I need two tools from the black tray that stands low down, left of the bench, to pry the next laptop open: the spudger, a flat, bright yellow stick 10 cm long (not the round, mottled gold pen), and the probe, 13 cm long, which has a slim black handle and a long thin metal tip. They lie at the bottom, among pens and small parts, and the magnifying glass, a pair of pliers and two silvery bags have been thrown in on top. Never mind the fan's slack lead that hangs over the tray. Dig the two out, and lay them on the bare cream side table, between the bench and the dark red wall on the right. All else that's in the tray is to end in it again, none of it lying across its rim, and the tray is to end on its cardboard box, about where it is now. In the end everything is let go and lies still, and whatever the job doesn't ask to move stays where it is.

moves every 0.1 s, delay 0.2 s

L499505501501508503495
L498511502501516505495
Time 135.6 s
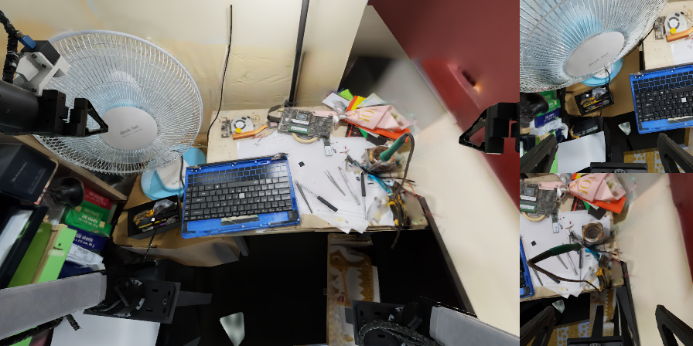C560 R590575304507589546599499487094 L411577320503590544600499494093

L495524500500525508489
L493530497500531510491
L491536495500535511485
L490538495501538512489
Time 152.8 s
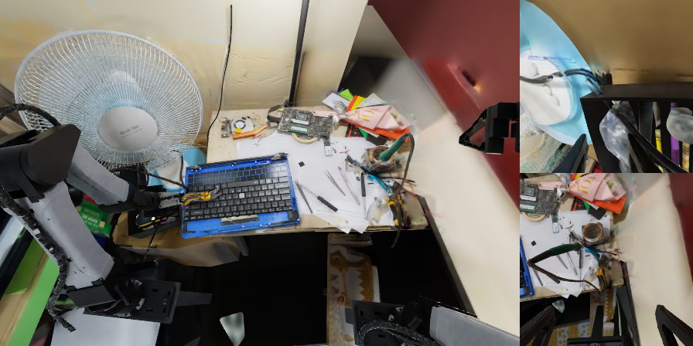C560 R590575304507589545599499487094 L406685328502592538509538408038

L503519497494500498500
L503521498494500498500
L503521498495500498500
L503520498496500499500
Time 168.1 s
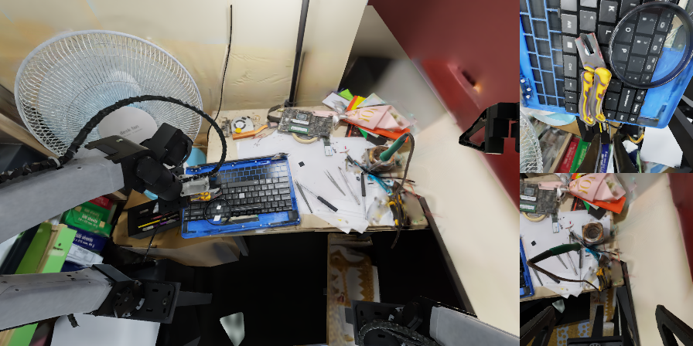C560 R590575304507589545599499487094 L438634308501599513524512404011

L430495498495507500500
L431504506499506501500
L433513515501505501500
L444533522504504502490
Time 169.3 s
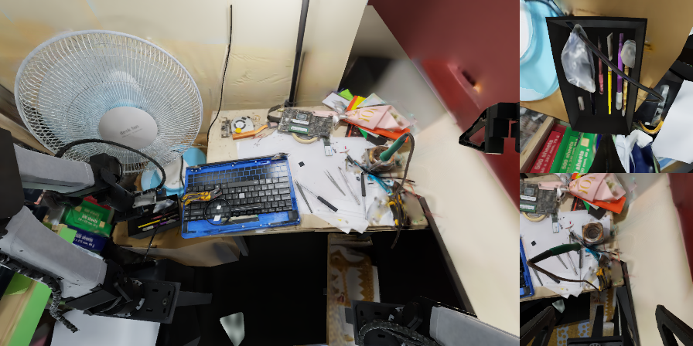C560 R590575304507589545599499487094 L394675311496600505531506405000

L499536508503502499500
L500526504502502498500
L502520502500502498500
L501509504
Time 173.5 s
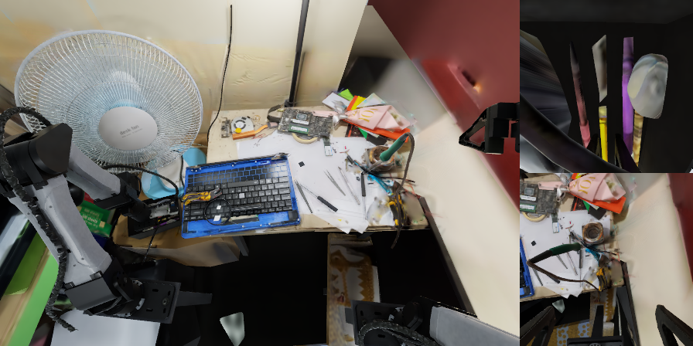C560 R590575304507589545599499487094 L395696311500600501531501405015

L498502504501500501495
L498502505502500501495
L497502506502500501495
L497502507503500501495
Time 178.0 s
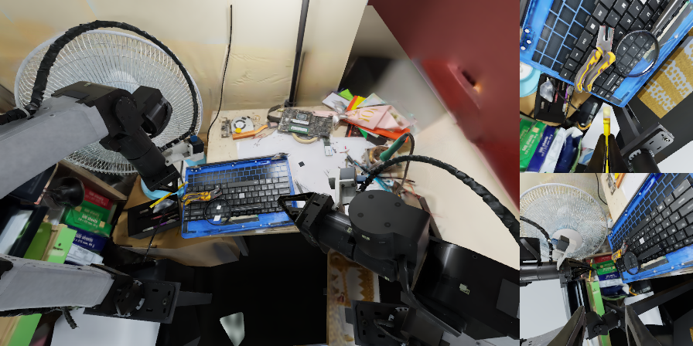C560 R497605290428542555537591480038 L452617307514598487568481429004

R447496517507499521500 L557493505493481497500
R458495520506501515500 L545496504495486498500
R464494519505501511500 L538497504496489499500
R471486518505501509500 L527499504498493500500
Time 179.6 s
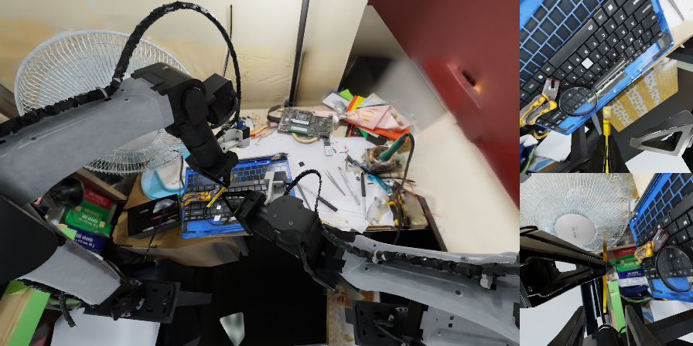C560 R475612298421528554522596484038 L475614308520596483579474445004

hold
hold
hold
hold
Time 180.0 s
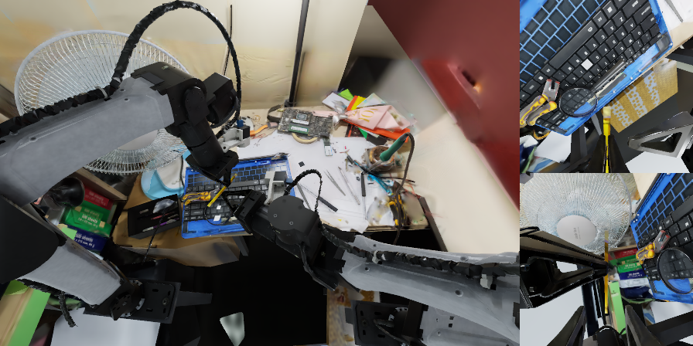C560 R475612298421527555522596484038 L475614308521596483579473445004

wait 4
R494502504500500500495
R488503508500500500495
R484503511500500500492
R482498512501500501493
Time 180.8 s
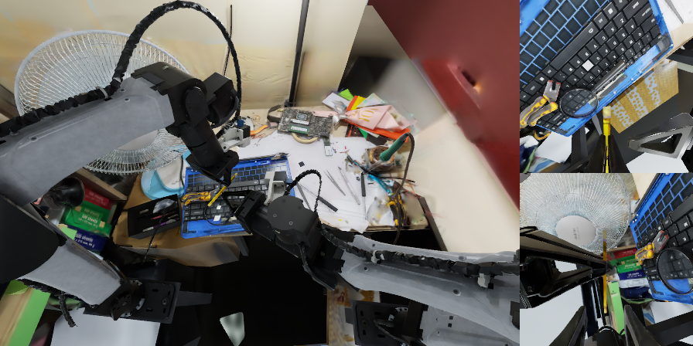C560 R473615299421530554524596482033 L475614308520597484579474445004

R483495511501500502492
R485496510501500502492
R490496507501500502494
R494495504
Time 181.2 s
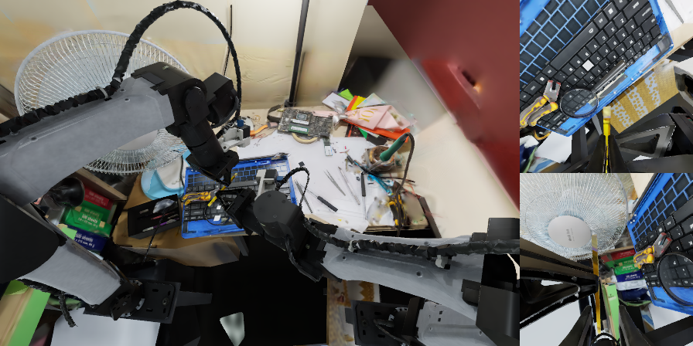C560 R469616302422530554524595482023 L475614308520597484579474445004

R496493502501500502492
R496492502501500502495
R496492502501500502493
R498495501501500501494
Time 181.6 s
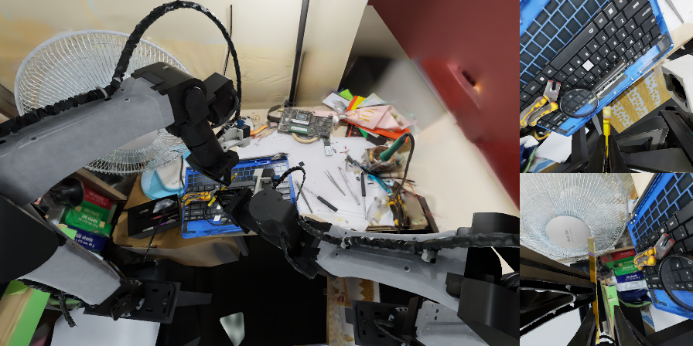C560 R468616303421529554523596482014 L475614308520597484579474445004

R499498501501499500494
R500499500500500500495
R499499500500499500495
hold
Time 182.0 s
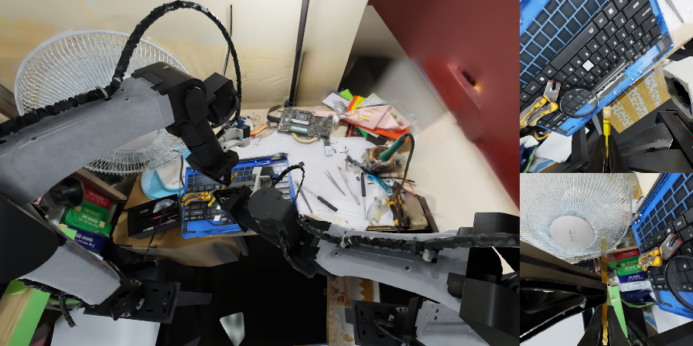C560 R468615303421529555523596482003 L475614308520597484579474445004

hold
hold
hold
R500499500501500500506 L500500500500500500522
L500500500500500500522
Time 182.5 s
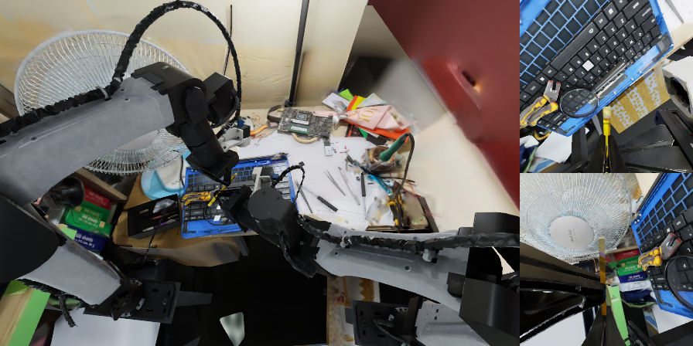C560 R468615303421529555522596482002 L475614308520597484579474445004

L500500500500500500513
hold
hold
hold
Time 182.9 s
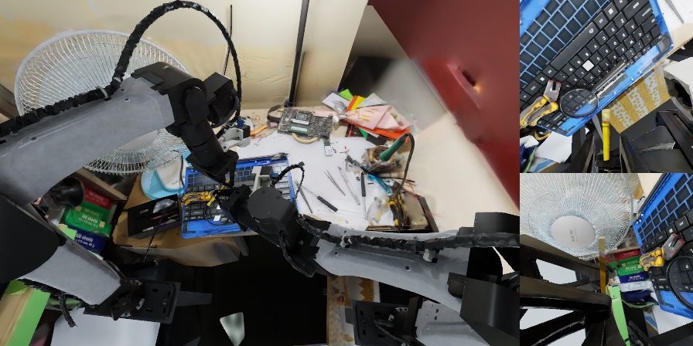C560 R467614303421528555522596483002 L475614308520597484579474445025

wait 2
R501502499
R501503499
R501503499
R501503499
R501503499
R501503499
R501503499
R501502499
hold
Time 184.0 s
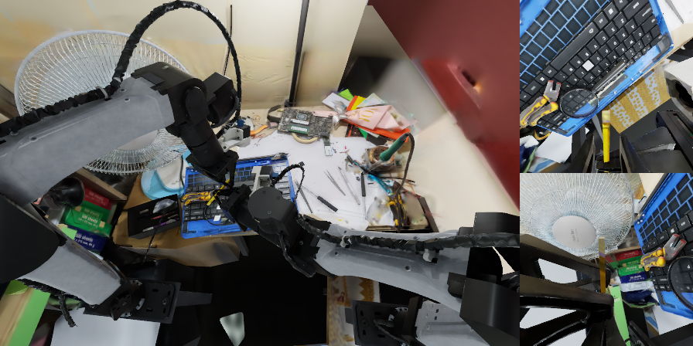C560 R468614303421528555522596483002 L475614308520597484579474445025

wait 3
R512503493498500496500 L488493501500503501500
R524505485496500492500 L477486501501507502500
R547502476495500486500 L456489505506513504500
R563493471495501482500 L437494509511518506500
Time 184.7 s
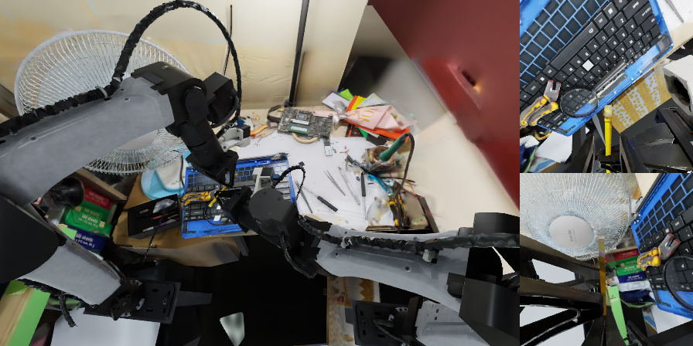C560 R470617301422532554526595481002 L474613308520597484578474443025

R577486472495502476500 L423504506514523508500
R586490476493503470500 L418511502516528510500
R591494479492504466500 L419517502517530511496
R592497479491504464500 L421520505518532511500
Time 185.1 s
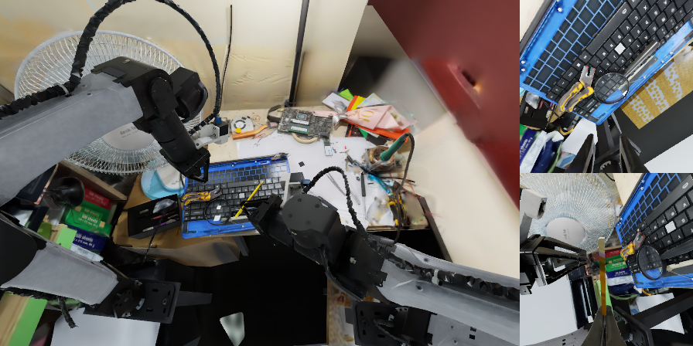C560 R494606292429545555540589478002 L450615311511599492569487429024

R589491477492503465500 L422520508519532511495
R588486475492501466500 L422519510520532511500
R587486473492499467500 L423520513521531512500
R586486472492497468500 L425522516521530513500
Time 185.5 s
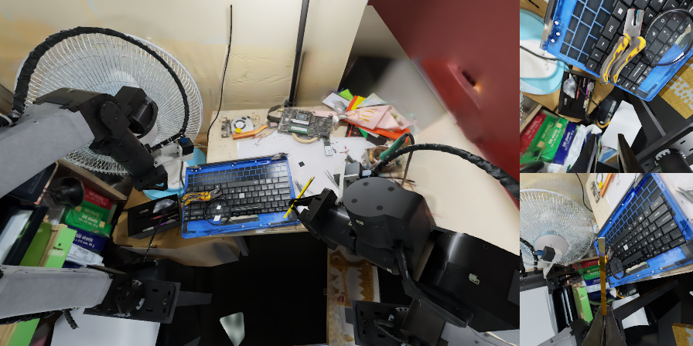C560 R516598289445561557557577473002 L427622311502600503553501415020

R583490470491494469500 L429531519520527513500
R580490468491491470500 L433538523520523513500
R577492469491489470500 L442548524518518512500
R574492470491487471500 L450554526517513511500
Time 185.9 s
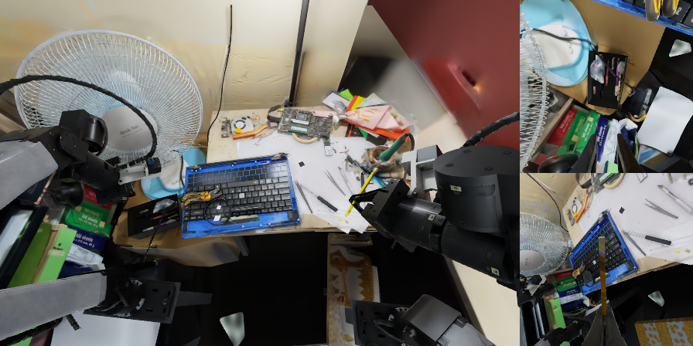C560 R546589286468576557575557467002 L401635312493598519535520409020

R574499475490486471500 L464563527514510507500
R574504480488486471500 L472567527513506505500
R575512484486484473500 L479567525511504504500
R574516489485482475500 L482565523511503503500
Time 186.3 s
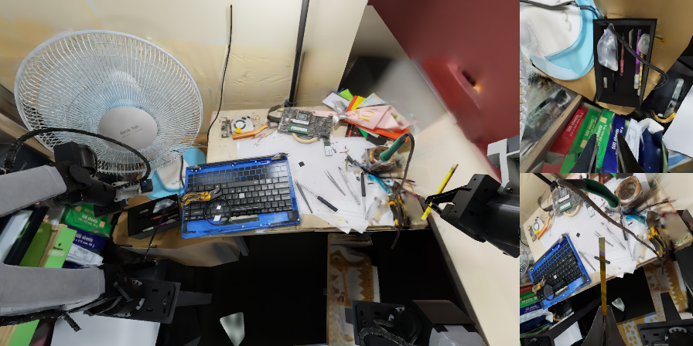C560 R572587283492585552585533460002 L390656313490597523529525408020

R574523492483481478500 L485558520509502502500
R573527496482481479500 L488552517508502501500
R573532499481480480500 L492542515506502500500
R574537501480481481500 L495535514505501500500
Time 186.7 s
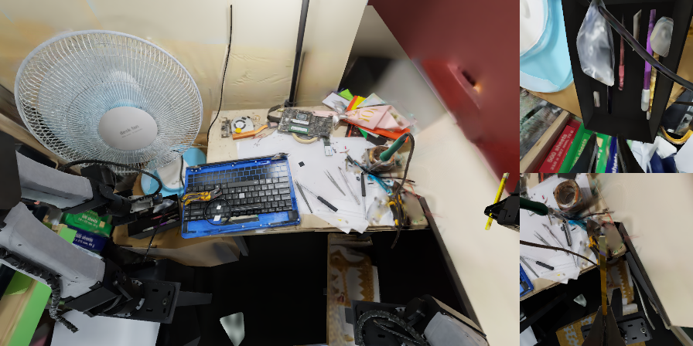C560 R601597282508595532593505464002 L387682314491597521529523407020

R572540501479481483500 L496524513505501500500
R572542502478482484500 L499519507503501499500
R567546503481485486500 L501510503
R563549503483487488500 L502505502
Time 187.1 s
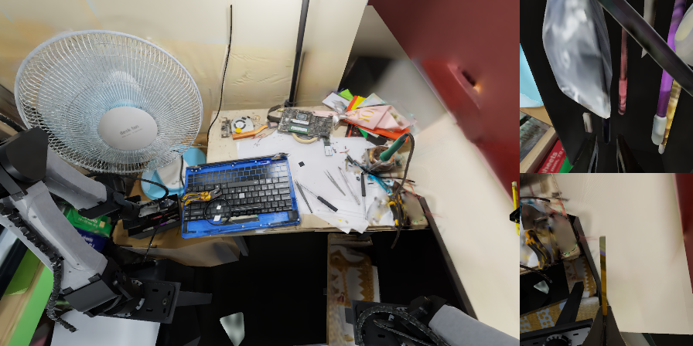C560 R620610283515598515597488479002 L386690316491597522529524407020

R549549501488491491500 L502501501
R539548500491494494500 L503501500
R524543498494496497500 L503501499
R516538497496498499500 L503501498
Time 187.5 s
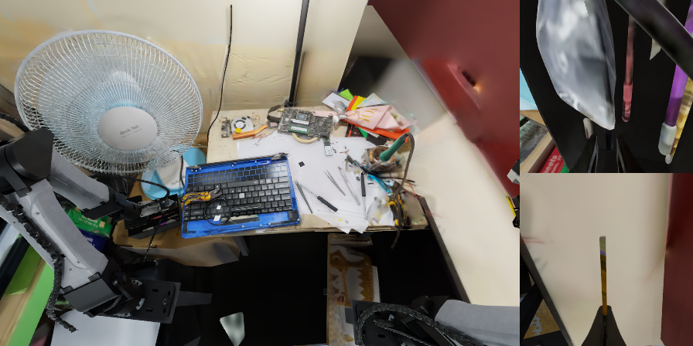C560 R636628284521598502597479492002 L386691317490597523529525407020

R507530494497499501500 L503501498
R501523491496500502500 L503501497
R499513492497501502500 L502502496
R498507493497501502500 L502501496
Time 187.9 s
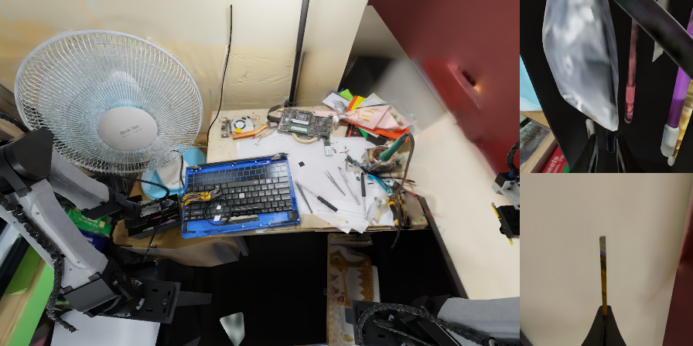C560 R640640284521598500598479494002 L386691317491597524528526408020

R497503494497501502500 L501501497
R496503493497501502500
R495503492497501503500
R495503492497501503500
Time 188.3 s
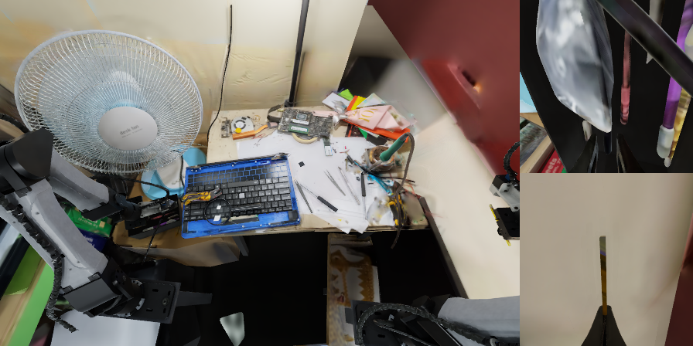C560 R641641284522597500597478494002 L386692317492597524528525407020

R495503493497501503500
R495503494497500503500
R496502496498500502500
R498501497
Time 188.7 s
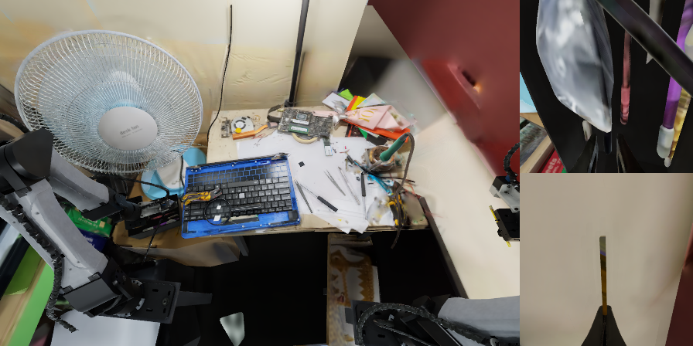C560 R640641283521598498598479494002 L386692317492597524528525407020

R499499499
hold
hold
hold
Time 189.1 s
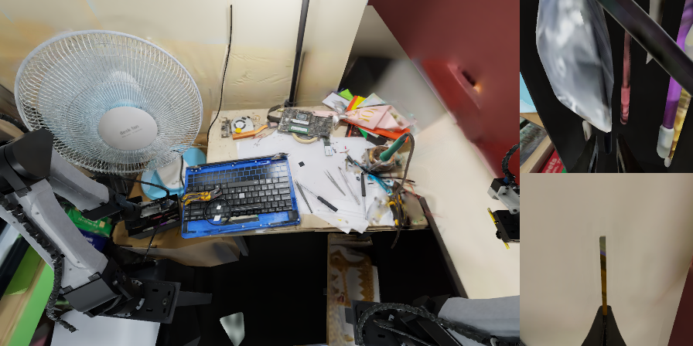C560 R639641282519598497598480494002 L386692317492597524528525407020

hold
R503505502 L498506501499499499500
R506511504502500498500 L497512503498498499500
R506514503 L497513504
R506515502501500499500 L497510505
R506512502 L498506504
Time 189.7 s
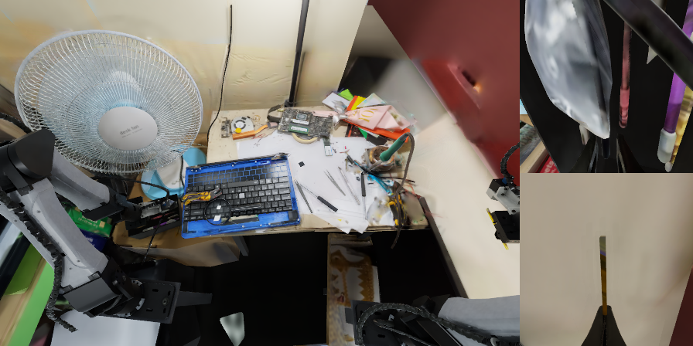C560 R639644282520598497598480494002 L386694317493597522529523407020

R506509502501500499500 L498505505500499500500
R504506502 L498503505
R503504502 L498503505
R503502503501500499526 L498503505501499500495
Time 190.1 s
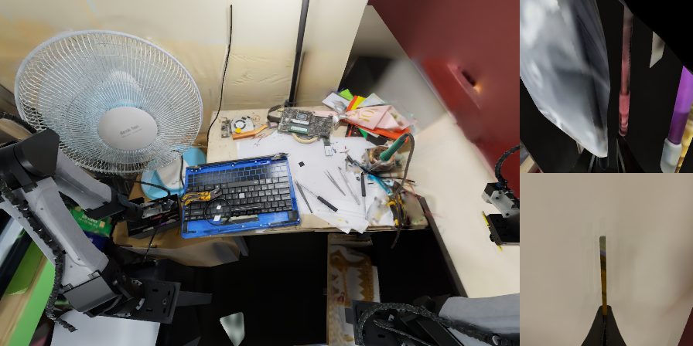C560 R640647281519598497598481494002 L386696317493598521529522407020

R503502502501500500526 L498503505501499500495
R503502502501500500516 L497502505501499500492
R503502502 L497502506501499500493
R503500503 L497502506501499500494
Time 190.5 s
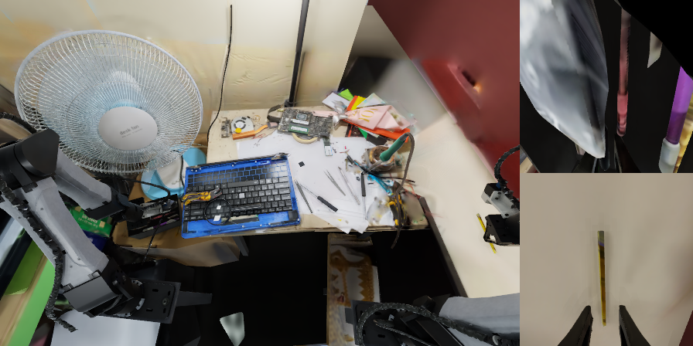C560 R640647281519598497598481494027 L386696316494598520529521407013

R502499502 L498502505501499500495
R502499502 L499500504501499500495
R502499502 L499500503501499500495
R501499502 L500500501501499500506
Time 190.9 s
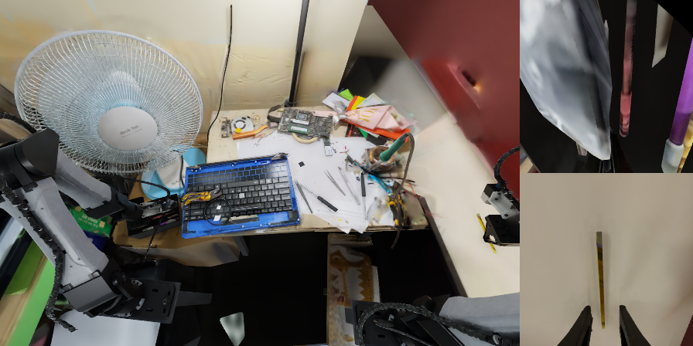C560 R640648281519598497598480494027 L385696317494598521529522407008

hold
R494490498498500502500
R488481494497500504500
R485466494497501503500
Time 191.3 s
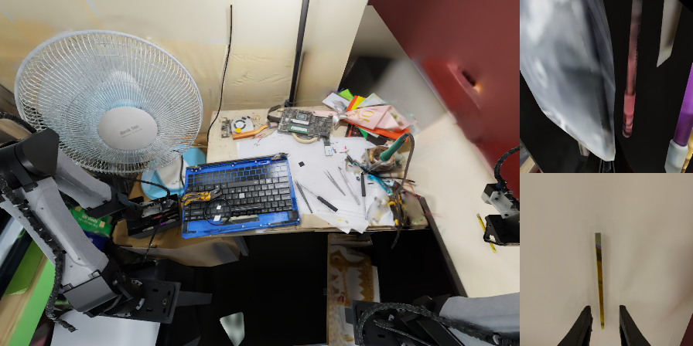C560 R640648281519598497598481494027 L385696317494598521529522407008

R483452495
R489447501501500498500 L500498497
R495448506503500496500 L500495493500501500500
R495467504502501498500 L502493486
